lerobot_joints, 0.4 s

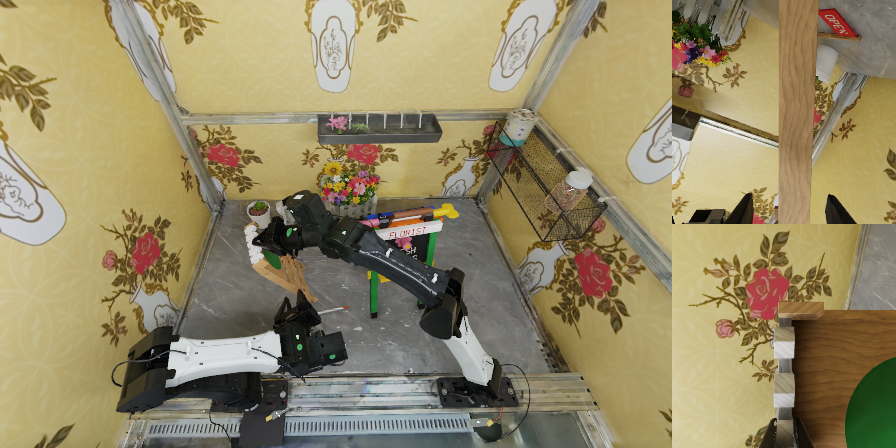R joints 58 128 138 -34 -18 70, 276 259 340, 18 90 -39, 12 -42 -90, 10. L joints -78 65 39 -59 -76 68, 193 180 200, 95 20 -24, -29 85 -44, 43. Camera -140 64 889, 65 0 -76, -1 -100 -1
{"right_j1.pos": 57.7, "right_j2.pos": 128.2, "right_j3.pos": 138.2, "right_j4.pos": -33.9, "right_j5.pos": -17.5, "right_j6.pos": 69.8, "right_grip.pos": 10, "left_j1.pos": -78.0, "left_j2.pos": 65.3, "left_j3.pos": 39.4, "left_j4.pos": -58.7, "left_j5.pos": -76.5, "left_j6.pos": 68.0, "left_grip.pos": 45}

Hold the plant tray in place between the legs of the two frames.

{"right_j1.pos": 57.6, "right_j2.pos": 127.8, "right_j3.pos": 137.7, "right_j4.pos": -33.6, "right_j5.pos": -17.8, "right_j6.pos": 69.8, "right_grip.pos": 0, "left_j1.pos": -82.2, "left_j2.pos": 71.5, "left_j3.pos": 43.7, "left_j4.pos": -78.4, "left_j5.pos": -77.3, "left_j6.pos": 46.5, "left_grip.pos": 46}
